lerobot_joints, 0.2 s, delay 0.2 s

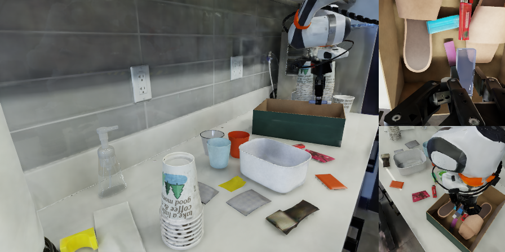R joints -3 34 -43 -101 22 128 103, 492 -448 146, -3 -9 -100, 37 -93 7, 22. Camera 84 534 373, 75 -58 -32, -62 -79 -4
{"j1.pos": -3.4, "j2.pos": 34.4, "j3.pos": -43.0, "j4.pos": -101.4, "j5.pos": 22.4, "j6.pos": 128.0, "j7.pos": 103.5, "grip.pos": 26}

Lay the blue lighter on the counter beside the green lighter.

{"j1.pos": -2.3, "j2.pos": 33.5, "j3.pos": -44.0, "j4.pos": -102.3, "j5.pos": 21.2, "j6.pos": 127.3, "j7.pos": 104.8, "grip.pos": 0}
